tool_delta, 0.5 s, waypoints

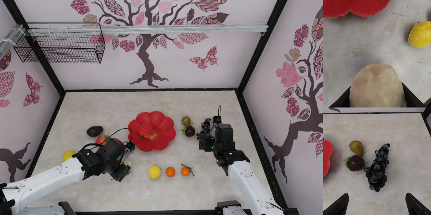R 224 748 441, -1 67 75, 100 0 1, 87. L -167 798 321, 27 91 30, 75 0 -66, 60. Camera 889, 0 77 64, 100 0 0

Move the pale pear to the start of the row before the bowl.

R498501496500498500501 L475472490508498484479
